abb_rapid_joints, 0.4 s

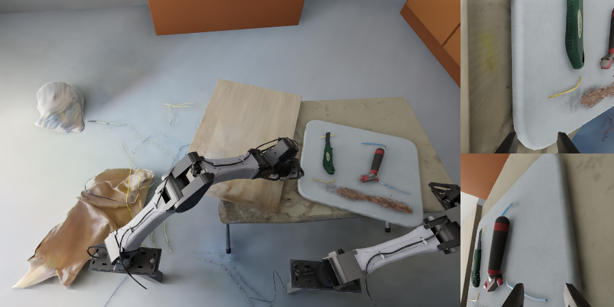R joints -69 155 134 -75 -60 -40, 310 -719 47, 80 35 -49, -16 -65 -74, 35. L joints -56 142 111 -14 12 -59, 330 -235 43, 22 -68 -70, -13 -73 67, 35. Camera -130 -11 907, 52 2 -85, 7 -100 2
T_ROB_R: MoveAbsJ [-69.4,154.5,133.7,-75.3,-60.2,-39.8], vmax, fine, tool0;
T_ROB_R: g_MoveTo 35.3;
T_ROB_L: MoveAbsJ [-55.8,141.7,111.1,-14.2,11.7,-58.8], vmax, fine, tool0;
T_ROB_L: g_MoveTo 35.1;

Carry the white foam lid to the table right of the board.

T_ROB_R: MoveAbsJ [-70.1,149.7,134.7,-73.1,-62.3,-36.5], vmax, fine, tool0;
T_ROB_L: MoveAbsJ [-55.0,136.4,112.5,-18.3,13.6,-59.6], vmax, fine, tool0;
T_ROB_L: g_MoveTo 35.6;
